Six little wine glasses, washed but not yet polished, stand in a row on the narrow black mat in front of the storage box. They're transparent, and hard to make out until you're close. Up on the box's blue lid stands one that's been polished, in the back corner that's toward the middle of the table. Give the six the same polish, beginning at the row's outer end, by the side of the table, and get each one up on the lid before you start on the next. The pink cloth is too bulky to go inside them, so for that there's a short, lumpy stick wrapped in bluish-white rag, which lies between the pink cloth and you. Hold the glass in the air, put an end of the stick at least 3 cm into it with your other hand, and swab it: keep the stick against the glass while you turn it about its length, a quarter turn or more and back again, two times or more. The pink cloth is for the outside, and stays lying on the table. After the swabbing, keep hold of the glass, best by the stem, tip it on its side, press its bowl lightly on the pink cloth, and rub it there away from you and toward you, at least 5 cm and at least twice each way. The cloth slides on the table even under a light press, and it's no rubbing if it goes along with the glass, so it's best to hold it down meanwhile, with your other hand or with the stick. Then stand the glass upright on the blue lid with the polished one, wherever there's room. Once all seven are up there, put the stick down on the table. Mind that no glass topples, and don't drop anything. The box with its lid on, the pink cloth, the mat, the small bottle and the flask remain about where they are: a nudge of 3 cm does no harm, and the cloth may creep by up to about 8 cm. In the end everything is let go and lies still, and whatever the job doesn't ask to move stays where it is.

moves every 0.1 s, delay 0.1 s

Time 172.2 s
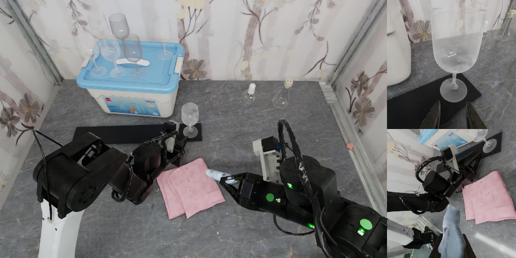C554 R516623311429551549565574516021 L490666369548523584587498451033

hold
hold
hold
L503500504
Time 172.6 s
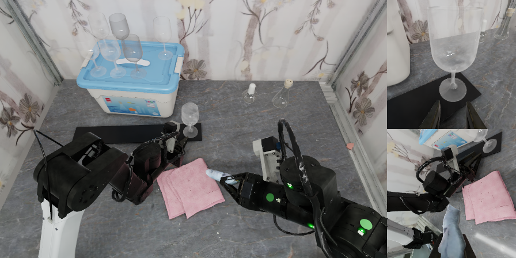C554 R516623311429551549565574516021 L490666368549523584586499450033

L504501508501500499500
L509502517502500498500
L513504523503500498500
L515503525503500498500
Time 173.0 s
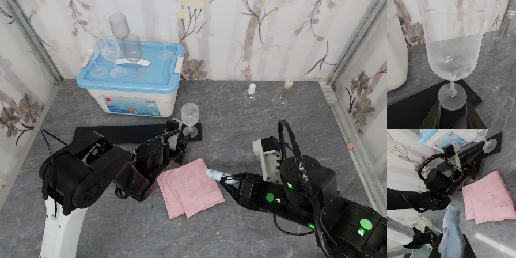C554 R516623311429551549565574516021 L492666372550521584586499449033

L514501524504500498500
L510501518502500498500
L507503513501500499500
L503503506
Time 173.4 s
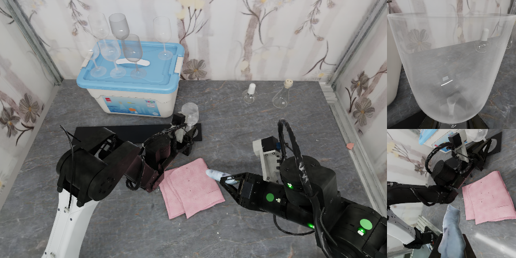C554 R516623311429551549565574516021 L498666380551515585586500449033

L501504502
L500504500
L500504499
L500504499
L499504499
L499504500
L499504500
L500504499
L500504499
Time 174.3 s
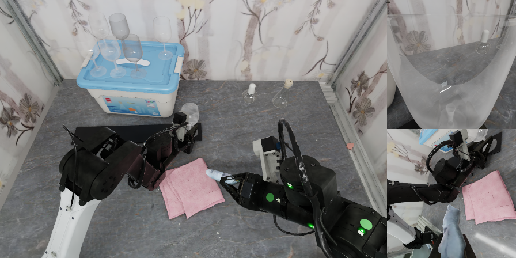C554 R516623311429551549565574516021 L498666381551515585586500449033

L500503500
L499502500
hold
hold
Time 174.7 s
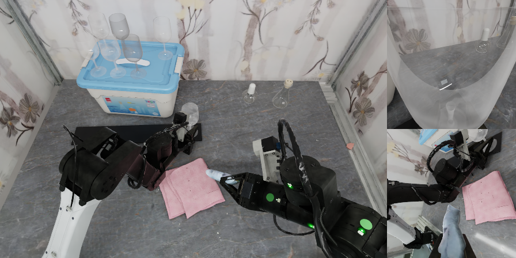C554 R516623311429551549565574516021 L498667381551516585586500449033

hold
hold
L500500500500500500467
L500500500500500500467
L500500500500500500488
